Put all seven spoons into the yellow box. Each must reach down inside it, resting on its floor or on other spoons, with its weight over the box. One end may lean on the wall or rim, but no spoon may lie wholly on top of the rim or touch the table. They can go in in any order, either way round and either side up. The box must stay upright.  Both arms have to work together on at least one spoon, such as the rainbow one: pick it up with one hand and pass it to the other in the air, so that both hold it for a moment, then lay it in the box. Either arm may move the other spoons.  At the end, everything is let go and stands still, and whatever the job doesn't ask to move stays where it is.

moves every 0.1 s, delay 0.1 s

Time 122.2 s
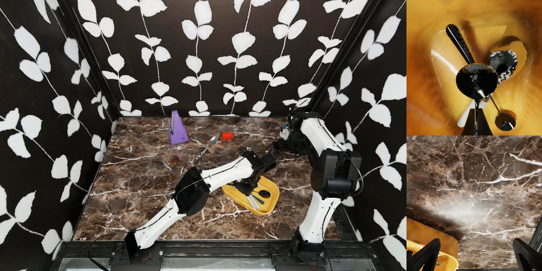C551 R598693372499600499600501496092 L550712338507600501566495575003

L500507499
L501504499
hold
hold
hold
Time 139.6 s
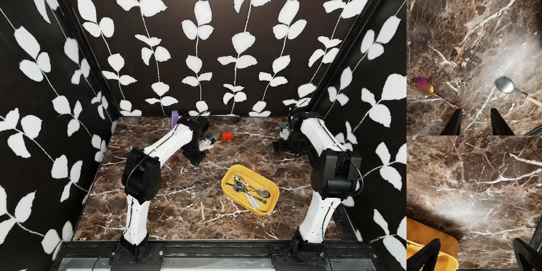C551 R598693372499600499600501496092 L489695366503600501565499424036

L459514504499471502500
L462518506501471502500
L462520508502471502500
L462519510503471502500
L471511510505478502500
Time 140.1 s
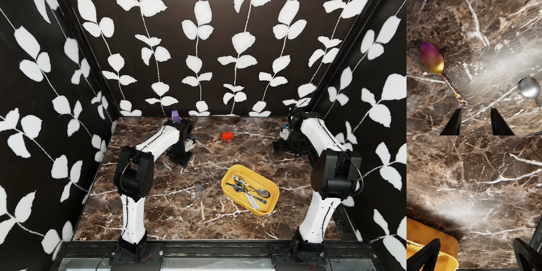C551 R598693372499600499600501496092 L474704367500600495587497451036

L473513509505478503505
L473516508504478503505
L477513506503482503500
L480516506503486504500
L487520504503491504500
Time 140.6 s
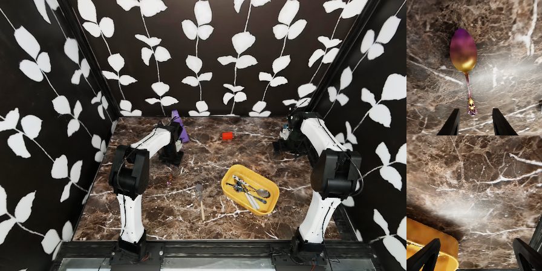C551 R598693372499600499600501496092 L465710370501600496597498475040

L491522500502494504500
L491523499501496503500
L492522500500497503500
L492522500500498503500
L492520499500498504500
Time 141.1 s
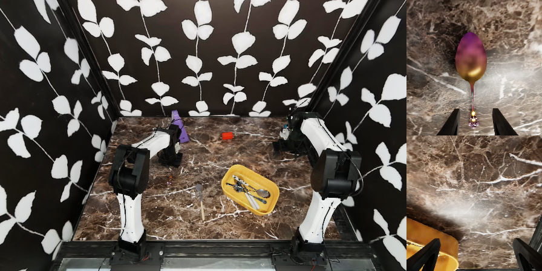C551 R598693372499600499600501496092 L464715370501600498598499480040

L491519498500498504500
L491514498500498504500
L492515497499499503500
L493515497499499503500
L494516496499500503500
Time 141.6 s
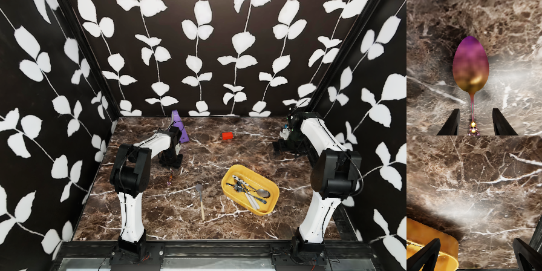C551 R598693372499600499600501496092 L465718371501600499598499480040

L493514495498500503500
L493511495498500503500
L493509495499500503500
L493508495499500503500
L493508495499500503500
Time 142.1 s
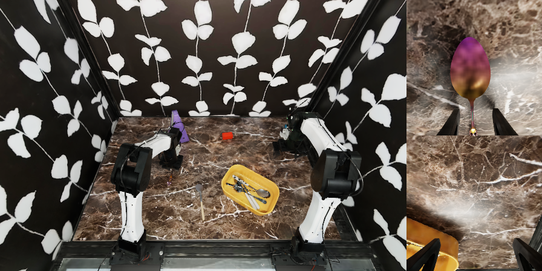C551 R598693372499600499600501496092 L465720371501600499598499480040

L493508495499500503500
L494506496499500503500
L495504498
L495504498
L495504498499500503460
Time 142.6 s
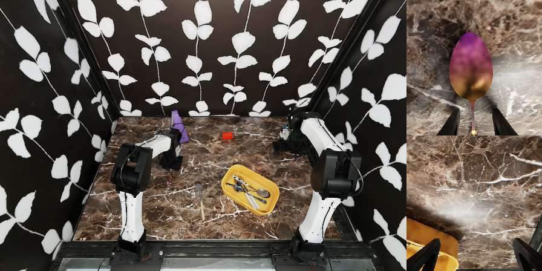C551 R598693372499600499600501496092 L464721370500600498598499480040

L495504498499500503460
L495504498499500502482
L496504498
L496504498
L496504498
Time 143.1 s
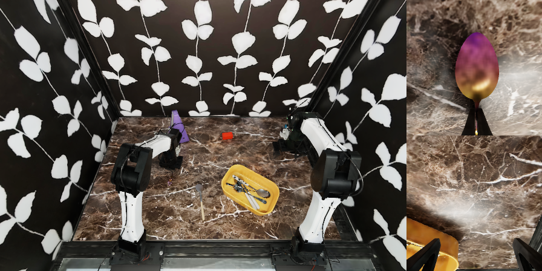C551 R598693372499600499600501496092 L464721370500600499598500480003

L498496498
L501489499500500500497
L502475499
L503462499500499499497
L511447496500494498497
L520435496502489497497
L525433494504486497497
L528435491504486497497
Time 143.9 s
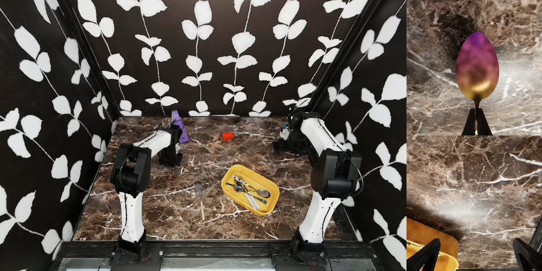C551 R598693372499600499600501496092 L464713369497600495599502485003

L520451491503489497497
L511466493502492497497
L506476495501494497497
L505477498502496497497
L506477501504497497497
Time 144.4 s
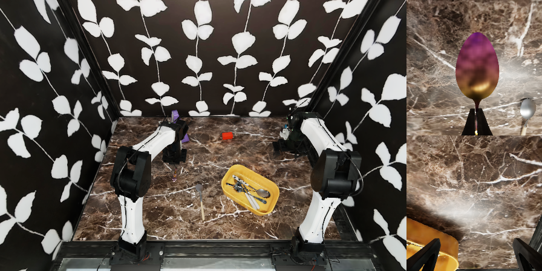C551 R598693372499600499600501496092 L469704367497600495600503493003

L507478503504498496497
L507480503505499496497
L506484502504500497497
L504491500
L502498500
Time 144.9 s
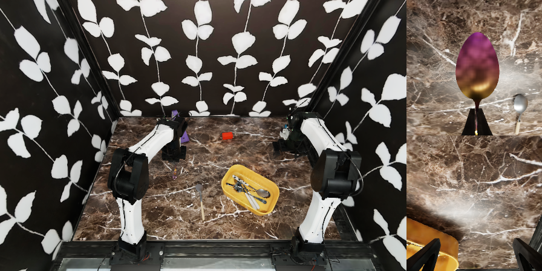C551 R598693372499600499600501496092 L470698367499600499600501496003

L501502500
L501503499
L501503500
L500503500
L500503500
L500503500
L500503500
L500503500
L500503500
L500503500
L500503500
L500503500
L500502499
L500502499
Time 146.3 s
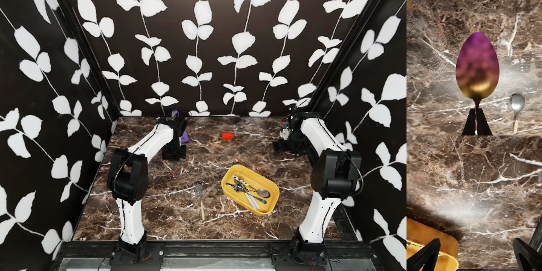C551 R598693372499600499600501496092 L471698368500600499600500496003

L500502499
R492495496500499503500 L505500496499499497497
R484491491500498507500 L510498494500498495497
R473484484499496512491 L519493490501496490497
R465478477499495516491 L527486488503495486497
R460475475499494517494 L530479489506494484497
R457476473499494519493 L534474490507493482497
R455479471498493520493 L537475490507492480497
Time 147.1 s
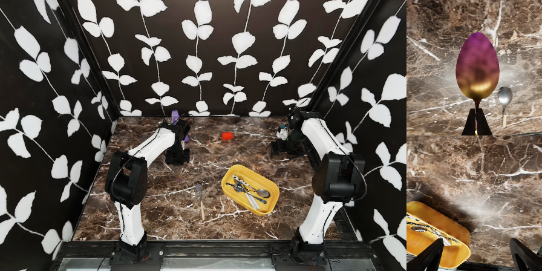C551 R590688368486599499599514499082 L478698362511599498599489498003

R457482472497494519500 L536479491506491480497
R456485471497494519493 L537483490505491480497
R454487471497494520493 L539485490505491479497
R455489471496494519500 L539485492506492479497
R455490472497494520493 L541484492506492478497
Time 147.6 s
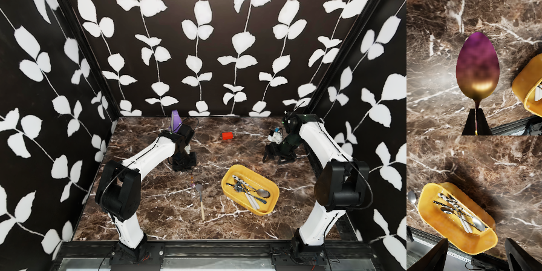C551 R575684359467594494594534505072 L490696354530595502595470506003

R454491473497494520494 L542483494506491477497
R456492474497495520500 L541483495506492477497
R454491476499495521493 L542482496506492477497
R454491477499496521493 L543481496506492476497
R455491478499496521500 L543480497506492476497
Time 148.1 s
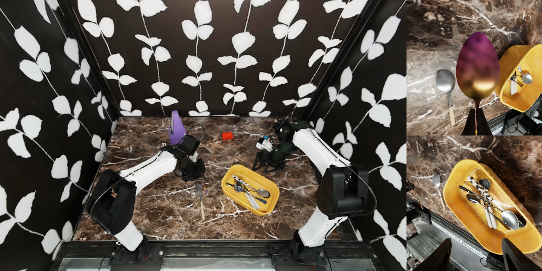C551 R560684348449585485585553509062 L503697347549587506586451512003

R454490479500497521493 L542478497506492476497
R454490479500498522493 L542477499506493476497
R455489479501498522500 L541476500506493476497
R454492482501499521500 L535475503506494478497
R455496486502499518500 L529474505506495481497
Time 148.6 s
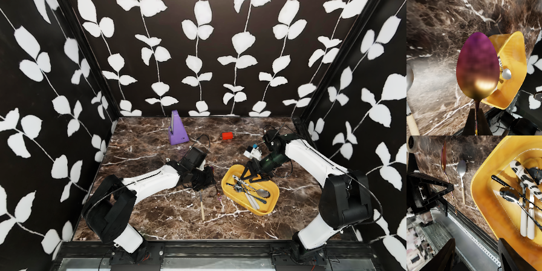C551 R544684338434572480572569511054 L516698341564576511574435518003

R462498490501500515500 L522473507506496484497
R468500496502501512500 L516474508506497487497
R474501500502502509500 L511476508506498490497
R477502500502501507500 L508478507505499492497
R479501500503501506500 L507479506505499493497
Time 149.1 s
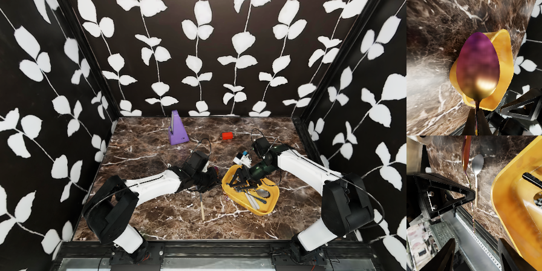C551 R533688333427565479564576511054 L521696341571569514566428520003

R482500500502501505500 L506480505505499494497
R487498500502501505500 L506481505505500494497
R489497501502500505500 L505484504504500495497
R490498500502500504500 L503490503502500497497
R489499498501500504500 L502496502
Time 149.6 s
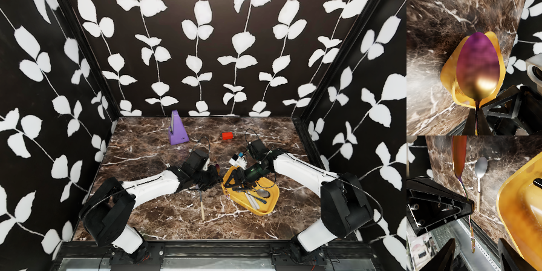C551 R529690333426564480563577511054 L522692342574565517563424518003

R488501497501499504500 L501498501
R489501497501499503500 L501498501
R491499499501499503500 L501498501
R494499499501500503500 L500498501
R496499500 L500498501
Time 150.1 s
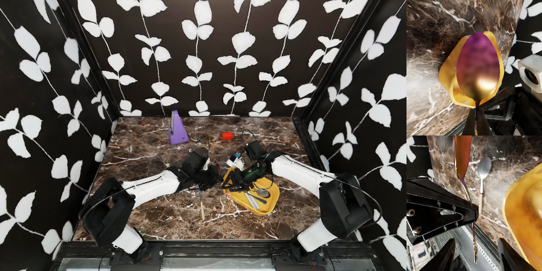C551 R526691333425563480562577512054 L523692342574565517562424518003

R496499499 L500498501
R496498499 L501498501
R496498499
R497498499
R498497499
